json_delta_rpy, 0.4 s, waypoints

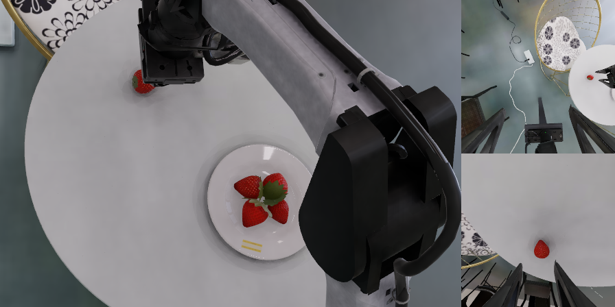R 333 10 65, 9 7 -99, -91 -40 -11, 44. L 269 345 320, 49 -2 -87, -3 -100 0, 92. Camera -14 -7 700, 38 -15 -91, 27 -93 26

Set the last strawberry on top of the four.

{"right": {"position": {"x": -6.3, "y": 7.3, "z": -31.1}, "rotation": {"roll": -2.0, "pitch": 1.9, "yaw": 8.6}, "grip": 0.49}, "left": {"position": {"x": 0.1, "y": 0.0, "z": 0.2}, "rotation": {"roll": 0.0, "pitch": -0.1, "yaw": 0.0}}}
